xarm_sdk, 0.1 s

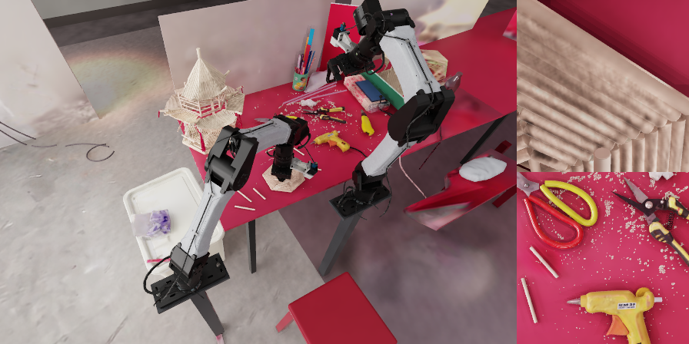R 281 -354 317, 50 1 -87, 1 -100 -1, 95. L 186 -96 32, 0 0 -100, -78 63 0, 4. Camera -323 254 836, 56 -28 -78, -46 -89 0
right.set_servo_cartesian([280.7, -353.6, 316.8, -179.5, -29.9, 0.1])
right.set_gripper_position(850)
left.set_servo_cartesian([185.9, -96.4, 32.4, -179.8, 0.2, -129.1])
left.set_gripper_position(35)

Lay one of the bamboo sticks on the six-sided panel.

right.set_servo_cartesian([280.6, -353.6, 316.8, -179.5, -29.9, 0.2])
left.set_servo_cartesian([183.9, -94.4, 26.1, -180.4, 0.5, -129.3])
left.set_gripper_position(0)
